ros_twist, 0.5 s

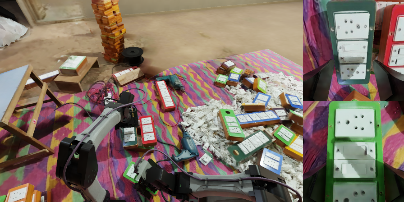R 107 39 59, 42 67 -61, 87 -49 6, 81. L 355 133 130, 45 2 -89, 11 -99 3, 71. Camera -112 1 816, 70 0 -72, -2 -100 -2

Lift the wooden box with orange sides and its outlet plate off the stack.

right_twist: {linear: {x: 0.001, y: 0.004, z: 0.004}, angular: {x: 0.03, y: 0.00, z: -0.02}}
right_gripper: {position: 0.065}
left_twist: {linear: {x: 0.000, y: 0.000, z: 0.001}, angular: {x: 0.00, y: 0.00, z: 0.00}}
left_gripper: {position: 0.070}
